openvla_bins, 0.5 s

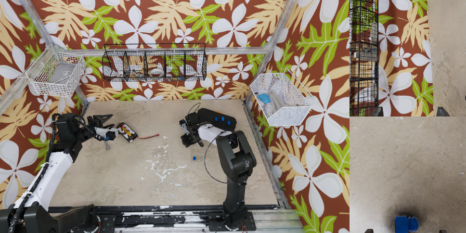R 76 141 988, -21 34 92, 84 -41 35, 54. L -294 20 780, 56 -39 73, -4 87 50, 44. Camera 874, -1 -65 -76

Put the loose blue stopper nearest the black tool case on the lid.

128 132 135 128 130 129 151 128 128 128 128 128 128 121
